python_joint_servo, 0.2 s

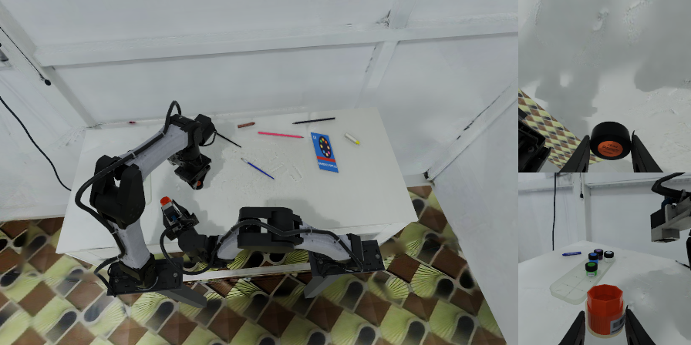R joints 84 140 75 64 53 -1, 193 231 96, 86 51 -1, 51 -86 2, 34. L joints -30 110 87 -76 2 -81, 271 145 96, -15 6 -99, 77 -62 -15, 34. Camera -180 -37 959, 48 -2 -88, -8 -100 -2
right.servo_j([1.462, 2.447, 1.314, 1.116, 0.930, -0.011])
right.gripper.move(0.034)
left.servo_j([-0.529, 1.913, 1.512, -1.334, 0.035, -1.421])
left.gripper.move(0.034)

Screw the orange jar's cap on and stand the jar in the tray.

right.gripper.move(0.000)
left.servo_j([-0.449, 1.801, 1.515, -1.420, 0.099, -1.657])
left.gripper.move(0.024)
